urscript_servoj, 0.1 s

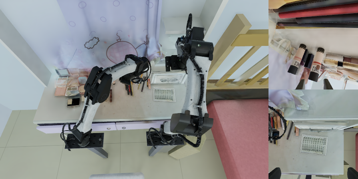R joints -12 77 98 -83 -6 -11, 278 -269 302, 48 1 -88, 2 -100 0, 94. L joints -43 128 108 -76 -37 52, 368 25 86, 34 50 -79, -94 20 -28, 26. Camera -176 -39 835, 52 -3 -85, -3 -100 1
servoj([-0.2111, 1.3424, 1.7028, -1.4464, -0.1120, -0.2002]) # right
rq_move(0) # right
servoj([-0.7514, 2.2309, 1.8766, -1.3307, -0.6440, 0.9015]) # left
rq_move(183) # left

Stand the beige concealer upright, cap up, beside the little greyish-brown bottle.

servoj([-0.7923, 2.1891, 1.8305, -1.2360, -0.6757, 0.6367]) # left
rq_move(186) # left
